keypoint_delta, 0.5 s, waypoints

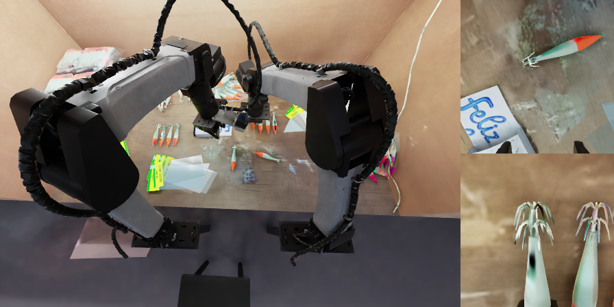R 68 540 371, 1 99 13, 100 0 -7, 15. L -53 442 275, 20 98 -9, -39 -1 -92, 42. Camera 568, -4 91 40, 100 4 0

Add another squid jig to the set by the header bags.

R505510499516501496486501498 L500500500498500496501500504
